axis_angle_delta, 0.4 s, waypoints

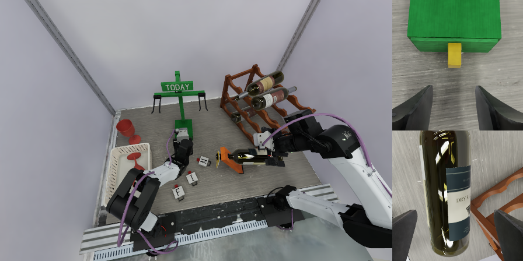R 186 -210 263, 32 47 -82, 95 -18 26, 87. L 369 116 57, 86 -8 -50, -9 -100 1, 46. Camera -27 107 824, 53 -8 -84, -17 -99 -1

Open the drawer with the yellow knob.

right rotation: 0.09 0.78 -0.62 0.1; gripper: 8.8
left position: 1.6 -0.3 -1.3; rotation: 0.42 0.85 -0.32 0.7; gripper: 4.5
